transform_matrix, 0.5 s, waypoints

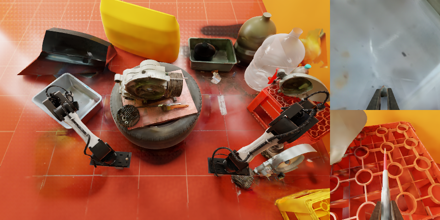R 287 -736 292, 27 -78 -56, -95 -33 0, 13. L 382 707 40, 41 10 -91, 26 -97 1, 9. Camera -177 8 1176, 46 3 -89, 7 -100 0
right matrix: 0.179 -0.945 0.274 0.287 -0.528 -0.327 -0.784 -0.736 0.830 -0.004 -0.557 0.292; gripper: 0.013
left matrix: 0.875 0.261 0.407 0.382 0.240 -0.965 0.103 0.707 0.420 0.008 -0.908 0.040; gripper: 0.009

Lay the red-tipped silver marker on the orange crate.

right matrix: 0.138 -0.969 0.204 0.282 -0.503 -0.246 -0.828 -0.745 0.853 0.012 -0.522 0.271; gripper: 0.000
left matrix: 0.875 0.261 0.407 0.382 0.240 -0.965 0.104 0.707 0.420 0.006 -0.908 0.040; gripper: 0.000
